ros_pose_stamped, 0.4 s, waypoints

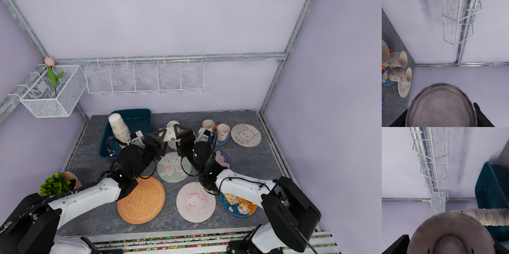R 387 -21 266, 87 49 1, 0 0 -100, 80. L 381 28 260, 82 -57 1, 0 1 100, 58. Camera -63 -49 818, 65 -4 -76, -6 -100 0
right_pose: {position: {x: 0.3873, y: -0.0213, z: 0.2657}, orientation: {x: -0.609, y: 0.355, z: -0.356, w: 0.613}}
right_gripper: {position: 0.0797}
left_pose: {position: {x: 0.3808, y: 0.0283, z: 0.2603}, orientation: {x: 0.623, y: 0.330, z: 0.326, w: 0.630}}
left_gripper: {position: 0.0575}

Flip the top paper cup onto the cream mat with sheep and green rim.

right_pose: {position: {x: 0.3895, y: -0.0195, z: 0.2617}, orientation: {x: -0.615, y: 0.352, z: -0.349, w: 0.614}}
right_gripper: {position: 0.0640}
left_pose: {position: {x: 0.3807, y: 0.0284, z: 0.2590}, orientation: {x: 0.627, y: 0.329, z: 0.323, w: 0.628}}
left_gripper: {position: 0.0537}
